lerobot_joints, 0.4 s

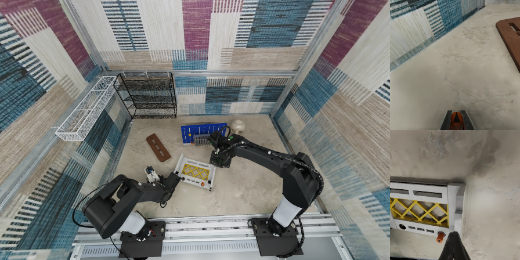R joints 39 104 79 -56 -5 58, 276 -57 93, 5 18 -98, -30 -93 -19, 0. L joints -35 89 18 -7 -64 -63, 237 320 30, 59 67 -44, 66 -72 -22, 13. Camera -46 56 799, 63 -1 -77, -3 -100 -1
{"right_j1.pos": 39.3, "right_j2.pos": 103.6, "right_j3.pos": 79.4, "right_j4.pos": -56.4, "right_j5.pos": -5.4, "right_j6.pos": 57.7, "right_grip.pos": 0, "left_j1.pos": -35.5, "left_j2.pos": 89.1, "left_j3.pos": 18.3, "left_j4.pos": -7.3, "left_j5.pos": -63.8, "left_j6.pos": -63.1, "left_grip.pos": 14}

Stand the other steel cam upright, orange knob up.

{"right_j1.pos": 39.3, "right_j2.pos": 103.6, "right_j3.pos": 79.6, "right_j4.pos": -56.3, "right_j5.pos": -5.4, "right_j6.pos": 57.6, "right_grip.pos": 0, "left_j1.pos": -34.6, "left_j2.pos": 97.8, "left_j3.pos": 16.7, "left_j4.pos": 17.4, "left_j5.pos": -71.3, "left_j6.pos": -63.0, "left_grip.pos": 0}
